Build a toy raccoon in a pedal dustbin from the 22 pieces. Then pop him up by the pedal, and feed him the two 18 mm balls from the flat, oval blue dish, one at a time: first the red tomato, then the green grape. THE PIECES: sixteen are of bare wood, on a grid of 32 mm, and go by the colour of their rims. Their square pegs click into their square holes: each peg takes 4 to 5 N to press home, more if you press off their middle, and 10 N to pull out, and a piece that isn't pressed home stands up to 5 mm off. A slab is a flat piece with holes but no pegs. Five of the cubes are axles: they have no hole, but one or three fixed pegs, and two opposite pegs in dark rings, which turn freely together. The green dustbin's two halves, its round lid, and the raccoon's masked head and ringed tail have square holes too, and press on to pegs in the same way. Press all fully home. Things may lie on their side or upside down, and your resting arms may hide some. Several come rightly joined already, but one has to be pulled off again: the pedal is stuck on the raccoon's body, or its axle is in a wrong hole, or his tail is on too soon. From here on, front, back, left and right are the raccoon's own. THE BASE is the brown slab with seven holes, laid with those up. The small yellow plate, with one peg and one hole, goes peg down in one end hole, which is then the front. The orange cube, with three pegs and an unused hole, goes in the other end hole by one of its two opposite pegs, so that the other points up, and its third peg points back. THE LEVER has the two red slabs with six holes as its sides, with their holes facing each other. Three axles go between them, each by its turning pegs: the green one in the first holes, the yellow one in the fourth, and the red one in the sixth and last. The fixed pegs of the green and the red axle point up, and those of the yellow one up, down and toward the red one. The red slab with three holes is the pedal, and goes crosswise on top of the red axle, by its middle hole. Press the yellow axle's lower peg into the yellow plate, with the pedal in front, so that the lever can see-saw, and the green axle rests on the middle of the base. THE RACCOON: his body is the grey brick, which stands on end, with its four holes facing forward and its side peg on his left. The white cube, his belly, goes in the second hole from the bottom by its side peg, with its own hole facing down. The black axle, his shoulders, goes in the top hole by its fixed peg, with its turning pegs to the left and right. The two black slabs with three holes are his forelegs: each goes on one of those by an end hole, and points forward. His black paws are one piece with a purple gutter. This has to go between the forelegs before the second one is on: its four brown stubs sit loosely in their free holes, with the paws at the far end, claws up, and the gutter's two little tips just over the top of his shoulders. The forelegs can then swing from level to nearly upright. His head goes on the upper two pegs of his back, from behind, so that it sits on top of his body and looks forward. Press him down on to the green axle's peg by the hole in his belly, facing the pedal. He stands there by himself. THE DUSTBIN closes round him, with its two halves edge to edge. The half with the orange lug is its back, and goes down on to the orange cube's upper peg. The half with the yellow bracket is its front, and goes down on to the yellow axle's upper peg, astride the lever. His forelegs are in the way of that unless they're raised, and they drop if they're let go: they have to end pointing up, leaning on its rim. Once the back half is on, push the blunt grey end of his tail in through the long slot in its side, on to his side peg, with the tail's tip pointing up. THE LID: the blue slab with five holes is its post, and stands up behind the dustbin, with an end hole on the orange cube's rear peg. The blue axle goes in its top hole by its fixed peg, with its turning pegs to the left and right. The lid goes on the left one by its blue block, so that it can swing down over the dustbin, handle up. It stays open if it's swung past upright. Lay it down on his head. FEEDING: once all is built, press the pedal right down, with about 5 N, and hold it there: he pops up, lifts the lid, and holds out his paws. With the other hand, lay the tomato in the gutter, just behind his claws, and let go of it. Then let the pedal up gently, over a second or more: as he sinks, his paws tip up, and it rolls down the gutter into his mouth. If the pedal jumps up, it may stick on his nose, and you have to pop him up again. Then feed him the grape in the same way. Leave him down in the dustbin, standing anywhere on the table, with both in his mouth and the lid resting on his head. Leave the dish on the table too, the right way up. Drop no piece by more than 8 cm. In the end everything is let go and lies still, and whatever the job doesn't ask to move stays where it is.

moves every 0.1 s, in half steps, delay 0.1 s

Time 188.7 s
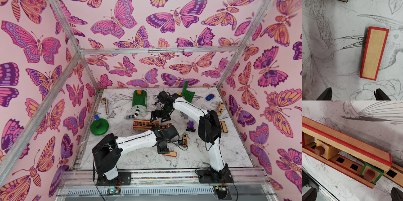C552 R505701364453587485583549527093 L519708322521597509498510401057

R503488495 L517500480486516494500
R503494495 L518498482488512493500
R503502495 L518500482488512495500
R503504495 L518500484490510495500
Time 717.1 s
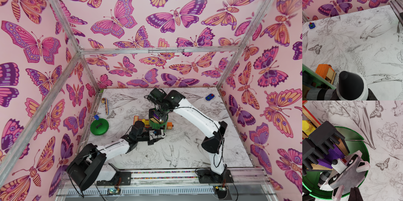C552 R514667364498590543565468569000 L516693335591537518510523403031

R502488520514502498500
R500488519514502498500
R500488519514502498500
R501490518511500496500
R503490516511502496500
R503490516511500496500
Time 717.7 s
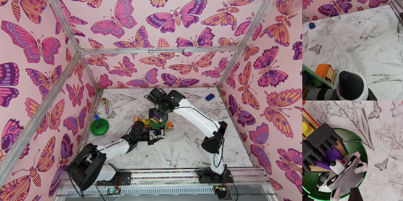C552 R514667364498589545565467568000 L516693335591537518510523403031

R503490516510502497500
R503492516510502499500
R502492514510502499500
R500492513510500499500
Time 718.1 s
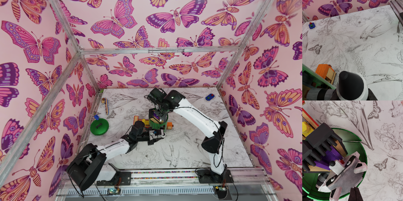C552 R514667364498589545565467568000 L516693335591537518510523403031

R502490512510500499500
R502488514510502499500
R502486514510502499500
R502484514510502499500
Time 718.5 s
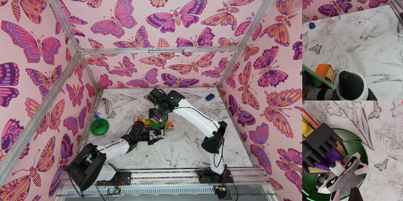C552 R514668365498589545565467568000 L516693335591537518510523403031

R502486514510502499500
R502484514510502499500
R502484514510502499500
R502484514510502499500
R502484514510502499500
R502484514510502499500
R502488512508500500500
R500492508506500498500
R499496504
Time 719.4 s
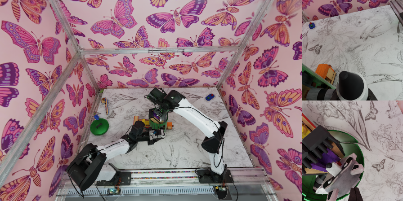C552 R514667366499588547565465567000 L516693335591537518510523403031

R499496502
hold
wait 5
R494506500502498501500
R489510499
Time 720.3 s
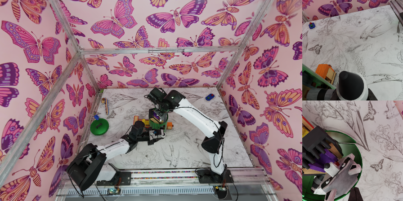C552 R514666366499587549565463567000 L516693335591537518510523403031

R489516497504498501500
R490514495505498503500
R491510492505498503500
R491500492508498506500
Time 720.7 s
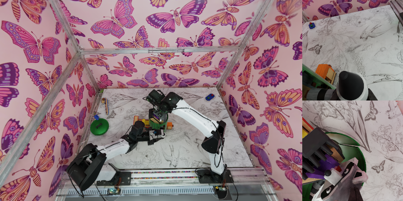C552 R513671367501587549564462567000 L516693335591537518510523403031

R493496492506498506500
R495500491504498505500
R499520482494496500500
R503538474488496493500
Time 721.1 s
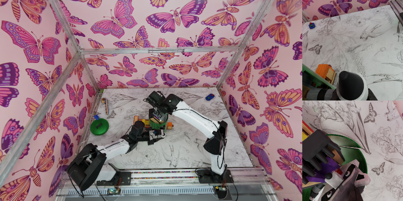C552 R513671367500586552565461565000 L516693335591537518510523403031

R505550469482496489500
R507552469480496489500
R510560464475496487500
R511568461472496483500
